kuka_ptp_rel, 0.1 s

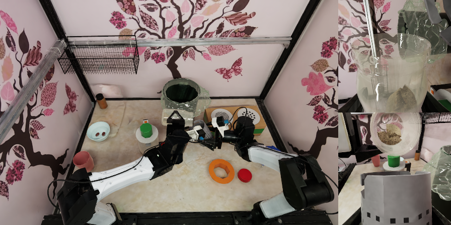R joints 11 88 39 34 -66 -11, 320 -85 220, 22 97 -9, 97 -22 -2, 76. L joints -57 84 58 14 -53 82, 334 33 310, 99 -6 -11, -11 4 -99, 74. Camera -132 62 905, 65 0 -76, -2 -100 -1

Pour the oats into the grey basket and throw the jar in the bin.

R: GRIP(34.8)
L: PTP_REL {A1 -0.46, A2 0.93, A3 2.54, A4 -3.24, A5 -0.96, A6 2.06}
L: GRIP(33.0)
